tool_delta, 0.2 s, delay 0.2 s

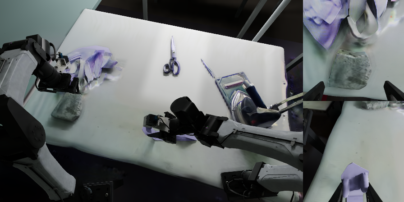R 1 621 140, -79 62 2, 6 6 100, 36. L -353 609 302, 0 100 -1, 100 0 -7, 94. Camera 701, 0 92 39, 100 0 0

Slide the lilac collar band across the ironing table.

R532507482501551494489 L500500500500500500501
